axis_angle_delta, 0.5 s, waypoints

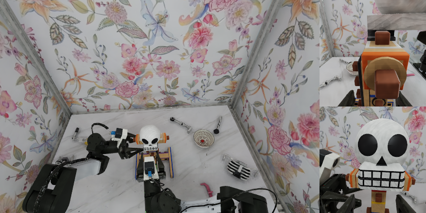R 252 5 284, 98 4 17, 4 -100 1, 53. L 339 47 223, 0 -100 5, -100 0 0, 54. Camera -60 -28 866, 70 -3 -72, -6 -100 -2

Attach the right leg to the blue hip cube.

right position: 0.5 -6.5 -3.2; rotation: -0.32 0.82 0.47 11.1; gripper: 3.5
left position: 0.0 0.0 0.0; rotation: -0.13 -0.55 -0.83 0.1; gripper: 5.3
